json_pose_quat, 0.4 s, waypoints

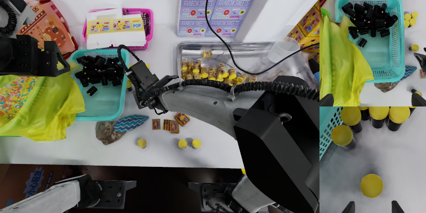R 350 71 59, 49 25 -84, 44 -90 -1, 46. L 281 278 304, 47 0 -88, 0 -100 0, 94. Camera 57 0 554, 44 2 -90, 2 -100 -2
{"right": {"position": [0.350, 0.071, 0.059], "rotation": [0.069, -0.934, -0.214, -0.279], "gripper": 0.046}, "left": {"position": [0.281, 0.278, 0.304], "rotation": [0.002, 0.971, 0.000, 0.240], "gripper": 0.094}}

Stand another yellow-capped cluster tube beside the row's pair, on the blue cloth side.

{"right": {"position": [0.362, 0.078, 0.044], "rotation": [0.065, -0.933, -0.211, -0.284]}, "left": {"position": [0.281, 0.278, 0.305]}}
